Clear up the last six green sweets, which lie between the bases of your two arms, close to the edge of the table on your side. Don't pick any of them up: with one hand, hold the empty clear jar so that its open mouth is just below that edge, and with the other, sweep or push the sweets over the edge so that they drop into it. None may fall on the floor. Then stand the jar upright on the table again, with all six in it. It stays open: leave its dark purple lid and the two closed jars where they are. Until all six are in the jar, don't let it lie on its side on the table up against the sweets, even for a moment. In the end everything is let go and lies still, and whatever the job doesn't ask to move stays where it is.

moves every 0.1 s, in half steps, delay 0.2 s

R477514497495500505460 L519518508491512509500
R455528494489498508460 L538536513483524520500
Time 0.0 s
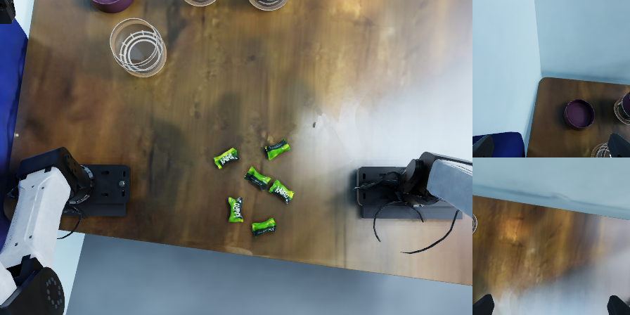C586 R588639319498588547600500503095 L414639322502554584600499498094

R419552482480498513460 L569562517471542538500
R396566473474500516465 L583582515463554553500
R389574456470504516475 L587586505462562564500
R394572445469508512492 L580584493465564571500
R403568434471510508500 L572574482470566575500
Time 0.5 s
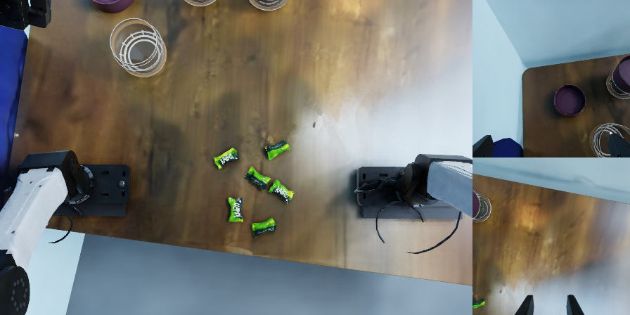C586 R574648317491593536599507509025 L427650326512568572595512472094

R408568427470512504500 L570566479473568574500
R420570416471514498500 L565562473478568576500
R429572408471514492500 L561556472480570575500
R444572398474514485500 L556552466484572575500
R456570393475514481500 L552550465484572575500
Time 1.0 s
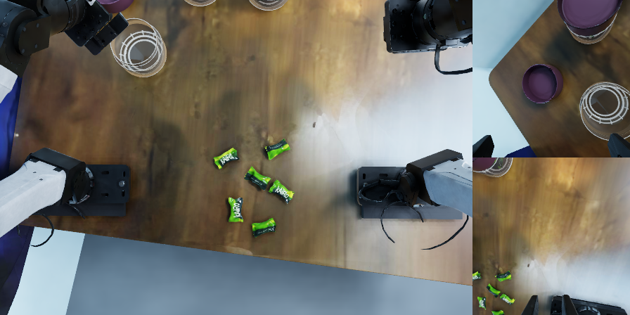C586 R553663302488598513599511510021 L448667323509586550558536427094

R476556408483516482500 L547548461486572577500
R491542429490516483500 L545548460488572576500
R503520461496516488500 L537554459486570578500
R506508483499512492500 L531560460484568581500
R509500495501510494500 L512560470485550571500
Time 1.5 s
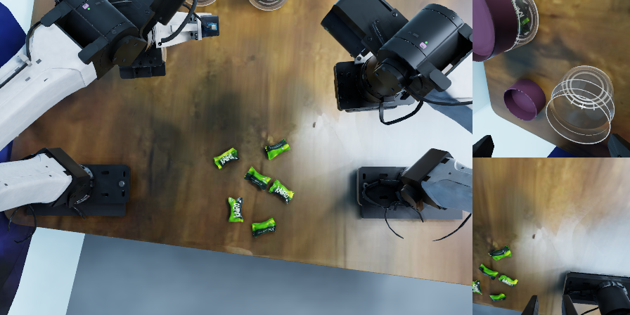C586 R544676283498600499600502508021 L463680314491591540497540409094

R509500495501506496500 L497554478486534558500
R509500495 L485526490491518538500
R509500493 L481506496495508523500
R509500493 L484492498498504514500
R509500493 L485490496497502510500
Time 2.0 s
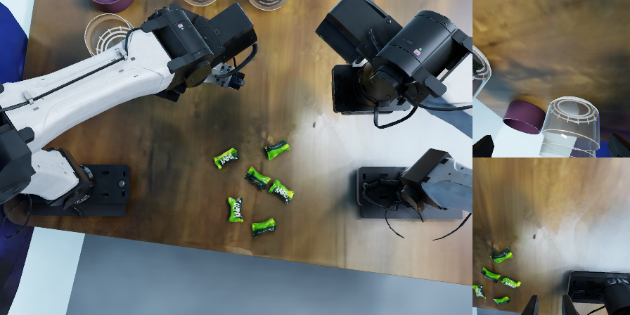C586 R544677283498600500600502503021 L468693309471588538460525412094

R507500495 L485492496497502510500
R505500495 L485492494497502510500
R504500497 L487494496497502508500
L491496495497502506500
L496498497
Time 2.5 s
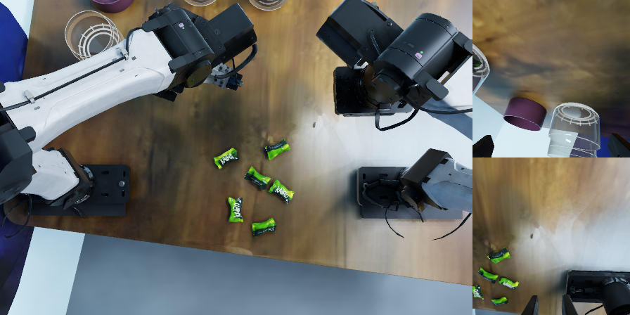C586 R545676282500600500600500502021 L467692309469587538459524412094

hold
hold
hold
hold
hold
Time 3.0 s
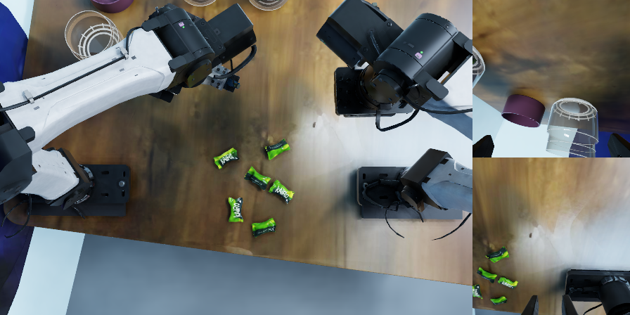C586 R545676282500600500600500502021 L466692309467587537457521412094

hold
L481498507502496498500
L459494513504494497500
L432492517504490497500
L410488518508486497500
L411488514509488495500
L416490509510490497500
L435516511497494506500
L445540513484496516500
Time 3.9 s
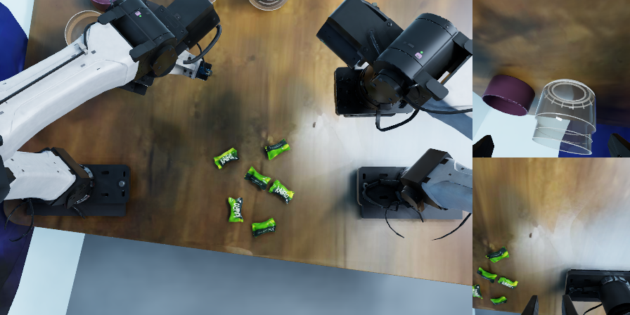C586 R545676282500600500600500502021 L452691311464586536465523409094

L450548517476500519500
L446546515472502520500
L448528517478502513500
L452516516481504509500
L464506515487504506500
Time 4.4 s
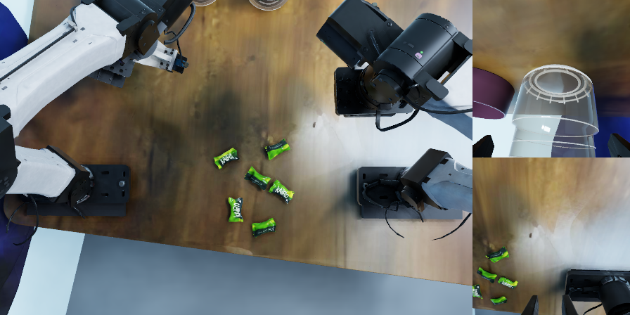C586 R545676282500600500600500502021 L441697314454585524467508406094

L472500514492504503500
L485500510
L491500507
L497500504
L497500504
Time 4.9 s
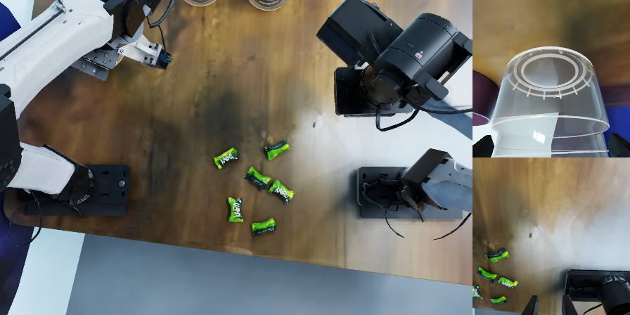C586 R545676282500600500600500502021 L434698316450585518465499406094

L497500504
L497500504
L497500504
hold
hold
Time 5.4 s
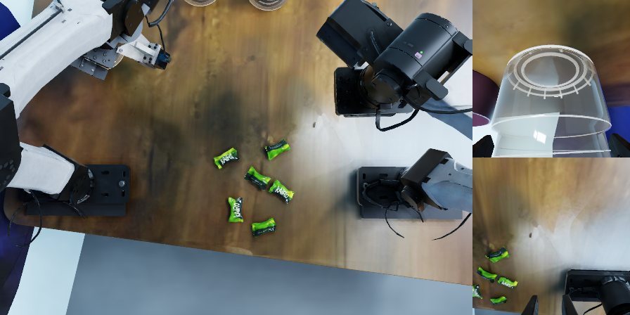C586 R545677282500600500600500502021 L434698316451585518465499406094

hold
hold
hold
L500500498500500500479
L500500498500500500479
L500500498500500500488
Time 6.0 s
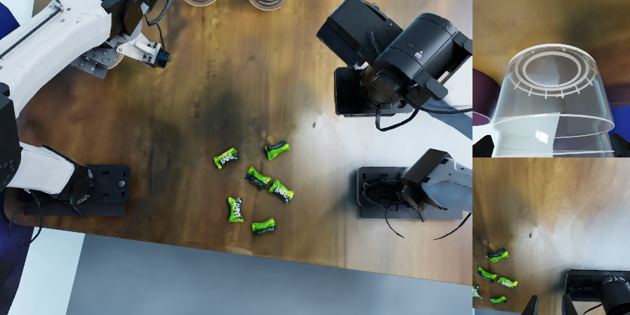C586 R545677282500600500600500502021 L434698317451585518465500406090

L500500498500500500492
L500500498500500500492
L500500498500500500492
L500480500
L500458498
L521434473498510498490
L541416446496518499490
L570436402494532497490
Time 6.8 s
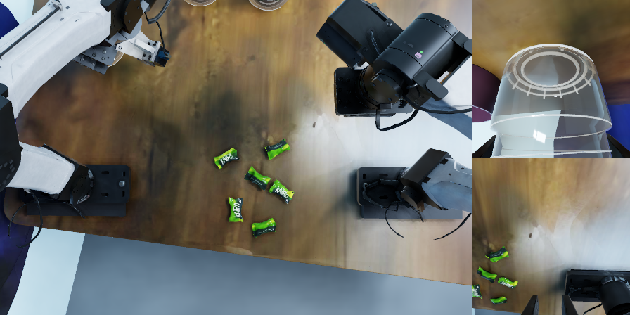C586 R545677282500600500600500502021 L434696317451585518465500406081

L588462371490540497490
L593490350486542498490
L586506345482540498490
L583508348484536498490
L581506352486534498490
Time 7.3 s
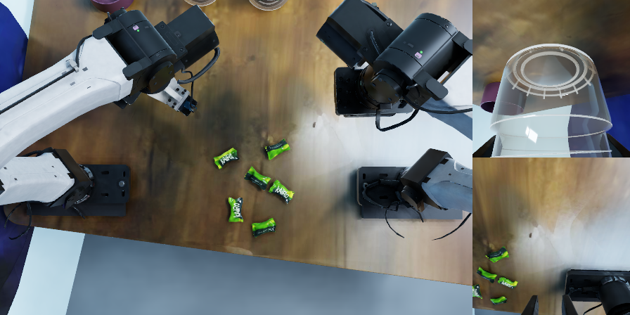C586 R545677282500600500600500502021 L454686300461586532437501422081

L584504354486532498490
L590504359486532498490
L595504360486532498490
L593504361488534498490
L591504363488536500490
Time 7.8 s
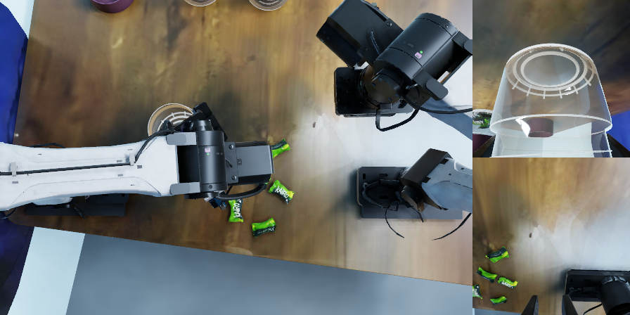C586 R545677282500600500600500502021 L475687271476589538414499449081

L591504365488538502490
L591504367488540502490
L589504367488542502490
R474510489501498506500 L585506366490546503490
R449520481501496510500 L583506364491548505490
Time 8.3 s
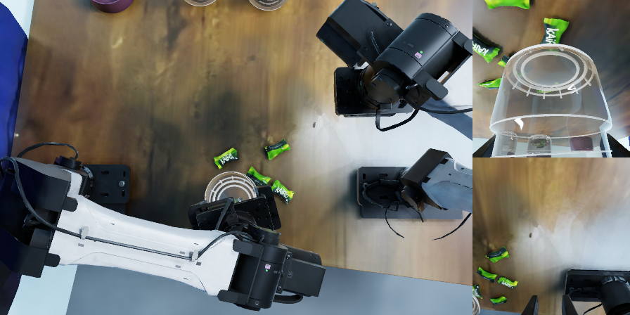C586 R545677282500600500600500502021 L498687243492592538403501477081

R411538455499492520500 L554512360491542507490
R387552436495494525500 L525516355491536509490
R380558413492496529500 L489526358493528511490
R378556403488500530500 L471536361494524513490
R391556391484502528500 L468576413506518511490
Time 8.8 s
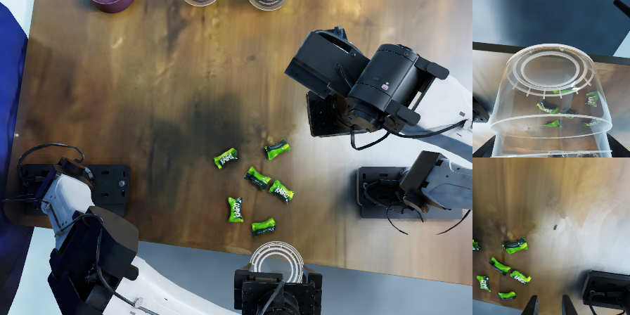C586 R533682274493600499599507512021 L515689214507594534400505506081

R400556384479502525500 L475614461515514508490
R419562374476502517500 L486640500523512503490
R430566368473502512500 L500650516524512499490
R452566397478504503500 L510628517515508494490
R468562428483506494500 L514602516507506493490
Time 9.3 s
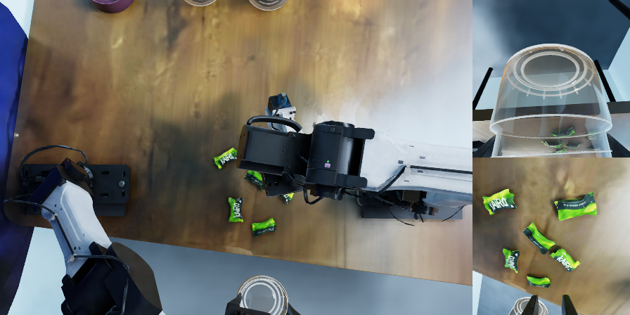C586 R515693251483598487596519520021 L510706201506592539402498520081

R481538464491508495500 L513560508501504494490
R490520483496508499500 L510532501499504494490
R497506490496506503500 L506518501
R501504494 L499514504
R503504494 L495512507
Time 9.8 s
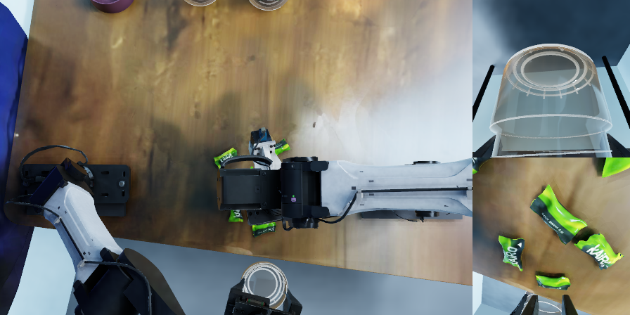C586 R510702240485597480597518518021 L512720203511590542403501523081

R505506495 L493512507
R505504495 L493510507
R503502496 L495508507
L497506504
L497506504
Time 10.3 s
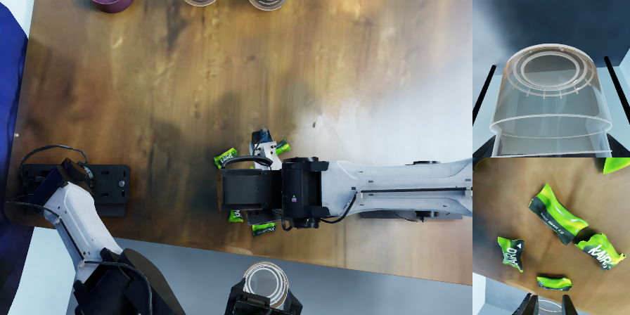C586 R510703240485597480597519516021 L512721203511590543403501524081

L496504503
hold
hold
hold
hold
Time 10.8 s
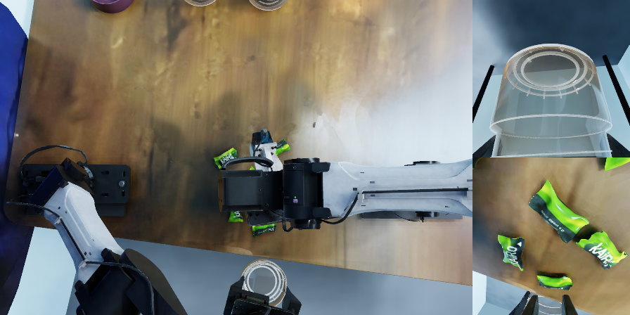C586 R510703239484597479597519516021 L511722204510590543403500524081

R500516498501500490500 L501500504
R497532494502498482500 L503500508500500502490
R497548494501498476500 L504500512
R494552499503500475500 L504498514501500504490
R492536501502500484500 L502500512
R488522502501502490500 L500498512
R488514502501500494500 L500498512501500504490
R488512502501500494500 L500498512
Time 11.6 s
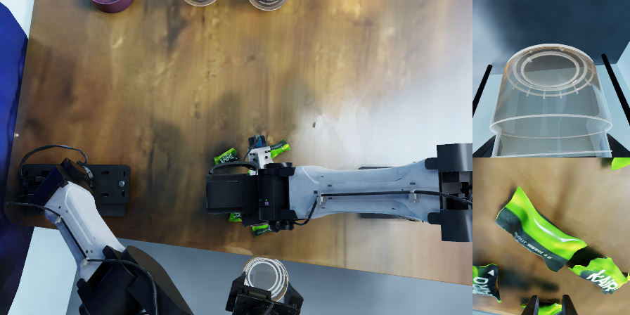C586 R511712238498598480598506517021 L512722206509589544403498523081

R490512501501500494500 L501496508
R490512501501500494500 L501496506
R492508501 L501494506
R494508501 L501494506
R496508503 L501494508
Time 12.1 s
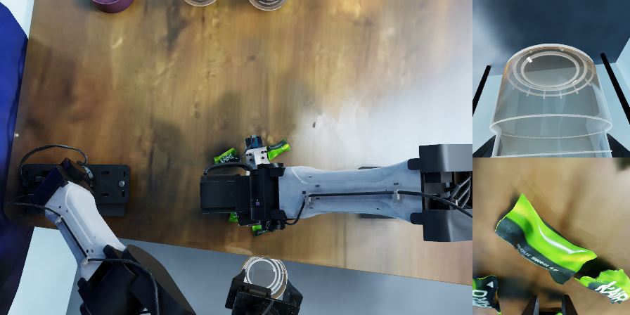C586 R510713238500598480599503517021 L512723207508589544403497524081

R496508503 L501494506
R496508503 L501494506
R496508503 L501494506
R498508502 L501494506
R500508502 L501492506
R500506502 L501492506
